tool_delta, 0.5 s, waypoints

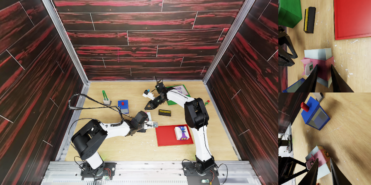R 48 812 516, -73 67 -12, 40 57 72, 31. L 37 837 406, 41 76 51, 1 55 -83, 34. Camera 883, -1 77 64, 100 1 0

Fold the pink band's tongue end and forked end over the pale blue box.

R479534412485503520499 L500499490471500486499
